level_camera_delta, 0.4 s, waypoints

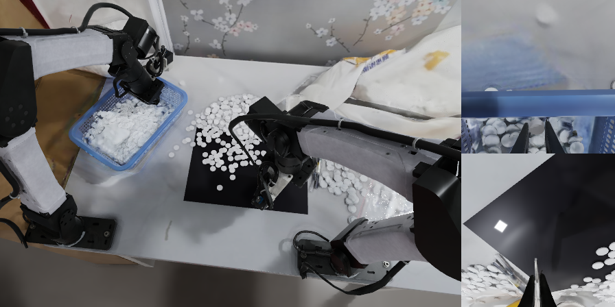R 127 653 269, 14 99 10, -78 4 62, 3. L -222 671 500, 11 98 17, 83 0 -55, 15. Camera 704, -1 90 44, 100 1 0

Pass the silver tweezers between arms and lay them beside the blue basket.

R495488506502500502497 L500512500499501501494
